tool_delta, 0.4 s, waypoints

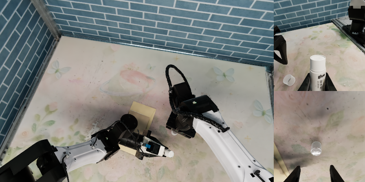R 158 687 151, 0 100 0, 90 0 -44, 48. L 95 668 64, 92 28 -28, -33 15 -93, 24. Camera 763, 0 91 42, 100 0 0

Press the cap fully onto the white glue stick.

R499501539500500500501 L481502505500500500488
